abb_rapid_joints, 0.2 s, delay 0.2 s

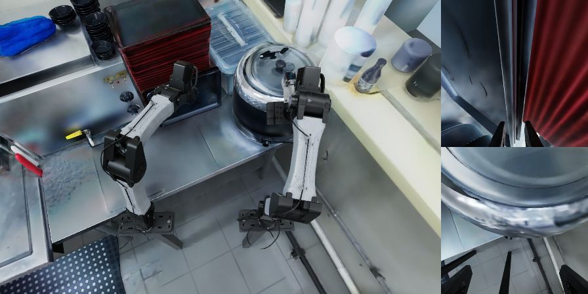R joints -12 76 99 -84 -6 -12, 274 -269 324, 50 1 -87, 3 -100 0, 95. L joints -24 104 90 -24 -21 -119, 500 76 240, 82 3 -58, 56 24 80, 22. Camera -188 -48 992, 46 -1 -89, -3 -100 0
T_ROB_R: MoveAbsJ [-11.7,75.6,98.7,-83.7,-6.0,-12.0], vmax, fine, tool0;
T_ROB_R: g_MoveTo 94.6;
T_ROB_L: MoveAbsJ [-23.7,104.3,90.1,-24.2,-20.6,-118.5], vmax, fine, tool0;
T_ROB_L: g_MoveTo 21.7;

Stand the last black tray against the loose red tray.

T_ROB_L: MoveAbsJ [-29.4,92.4,86.0,-34.2,-24.3,-116.6], vmax, fine, tool0;
T_ROB_L: g_MoveTo 90.3;
